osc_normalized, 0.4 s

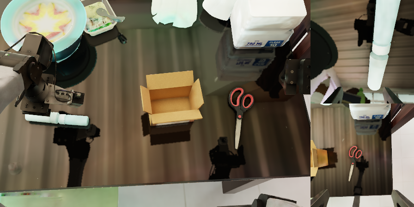R 273 -359 301, 45 -1 -89, -4 -100 0, 91. L 336 257 83, 13 9 -99, -98 13 -11, 57. Camera -4 -4 858, 38 -5 -92, -6 -100 4

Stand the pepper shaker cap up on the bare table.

[0.000, 0.000, 0.000, 0.000, 0.000, 0.000, -1.00, 0.002, -0.005, -0.003, -0.005, -0.001, -0.008, -0.23]
